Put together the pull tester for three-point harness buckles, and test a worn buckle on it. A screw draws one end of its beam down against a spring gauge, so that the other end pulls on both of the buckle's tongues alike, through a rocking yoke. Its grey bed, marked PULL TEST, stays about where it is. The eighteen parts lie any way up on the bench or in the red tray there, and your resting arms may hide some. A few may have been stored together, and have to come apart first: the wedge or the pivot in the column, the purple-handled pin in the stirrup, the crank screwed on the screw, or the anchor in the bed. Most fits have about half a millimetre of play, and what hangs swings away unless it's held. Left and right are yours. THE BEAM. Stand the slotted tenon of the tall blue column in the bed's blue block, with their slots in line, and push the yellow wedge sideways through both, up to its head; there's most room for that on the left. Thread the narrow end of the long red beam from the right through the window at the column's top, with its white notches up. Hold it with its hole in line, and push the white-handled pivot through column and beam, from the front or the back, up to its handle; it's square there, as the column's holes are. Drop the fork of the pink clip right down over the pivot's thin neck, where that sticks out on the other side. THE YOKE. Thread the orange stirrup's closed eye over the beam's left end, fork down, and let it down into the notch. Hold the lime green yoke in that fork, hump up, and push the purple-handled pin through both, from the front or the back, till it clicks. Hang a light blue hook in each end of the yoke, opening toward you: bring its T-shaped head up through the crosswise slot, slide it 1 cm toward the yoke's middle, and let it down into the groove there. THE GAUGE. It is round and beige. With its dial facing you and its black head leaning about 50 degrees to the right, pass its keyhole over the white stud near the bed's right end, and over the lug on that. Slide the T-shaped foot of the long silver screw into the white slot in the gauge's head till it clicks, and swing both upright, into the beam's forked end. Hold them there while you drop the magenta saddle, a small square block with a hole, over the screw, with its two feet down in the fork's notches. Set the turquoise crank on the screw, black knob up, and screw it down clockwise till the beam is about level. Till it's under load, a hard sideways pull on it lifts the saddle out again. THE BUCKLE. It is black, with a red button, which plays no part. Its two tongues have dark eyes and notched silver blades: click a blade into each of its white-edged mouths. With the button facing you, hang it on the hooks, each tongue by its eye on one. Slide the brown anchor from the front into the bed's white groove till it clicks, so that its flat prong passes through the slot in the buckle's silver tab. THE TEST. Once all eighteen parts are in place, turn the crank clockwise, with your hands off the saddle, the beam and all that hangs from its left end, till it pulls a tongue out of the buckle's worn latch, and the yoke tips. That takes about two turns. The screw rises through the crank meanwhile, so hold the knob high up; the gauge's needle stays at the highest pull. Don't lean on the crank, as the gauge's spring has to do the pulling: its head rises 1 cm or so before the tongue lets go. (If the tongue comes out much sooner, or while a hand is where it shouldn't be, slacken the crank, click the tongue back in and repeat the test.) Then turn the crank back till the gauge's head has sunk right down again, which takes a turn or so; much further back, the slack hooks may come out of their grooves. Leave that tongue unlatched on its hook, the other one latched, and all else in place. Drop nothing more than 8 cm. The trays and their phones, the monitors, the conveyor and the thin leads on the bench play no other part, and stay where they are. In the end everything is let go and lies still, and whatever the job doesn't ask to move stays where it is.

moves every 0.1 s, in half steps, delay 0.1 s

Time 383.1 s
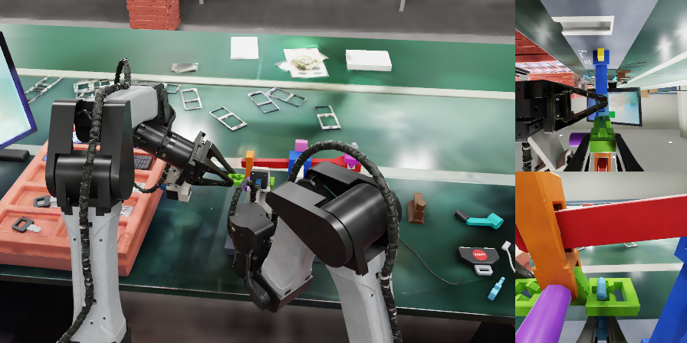C540 R506654409510506599599501490010 L492646409585551490512500599024

R502502500500502500512
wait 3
R499500488
R498500476
R497498454
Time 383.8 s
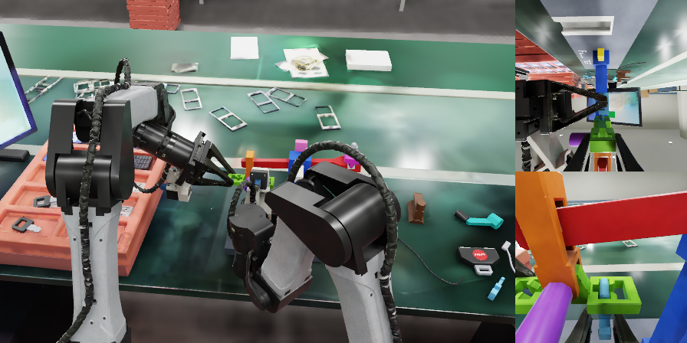C540 R505654409509506599600501490022 L492646409585551490512500599024

R502496438
R510504441491498489512
R517508451485494479512
R531524458478492468507
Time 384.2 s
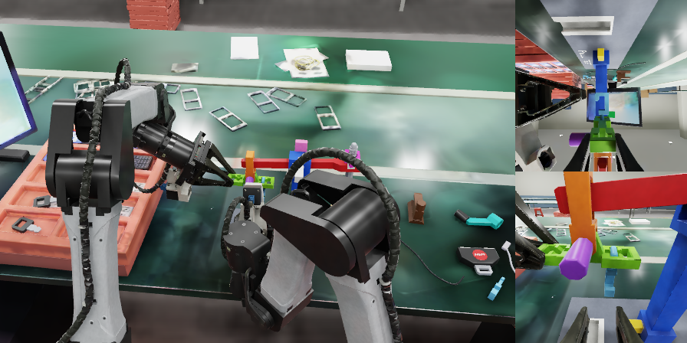C540 R504656400506510599600497494033 L492646409585551490512500599024

R533544456471488458500
R542556449463486453500
R550558445461484453500
R562556444459488457500
